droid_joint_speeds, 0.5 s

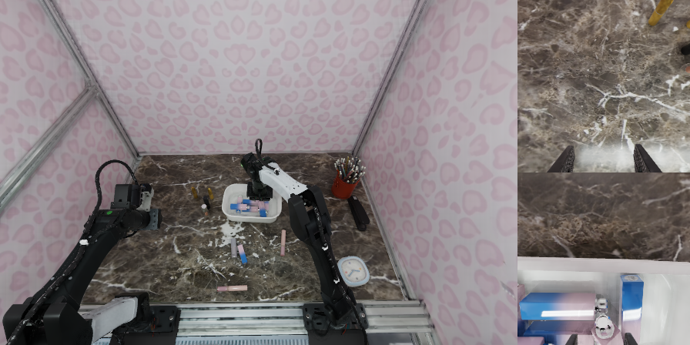R joints 30 133 116 -66 4 33, 426 -71 58, 14 0 -99, -6 -100 0, 36. L joints 0 65 51 -46 -1 -1, 284 310 149, 48 1 -88, 3 -100 0, 48. Camera -115 -56 885, 64 -1 -77, -1 -100 1

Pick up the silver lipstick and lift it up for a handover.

[0.29, -0.42, -0.20, -0.17, 0.09, 0.21, 0.60, 0.00, 0.00, 0.00, 0.00, 0.00, 0.00, 0.48]
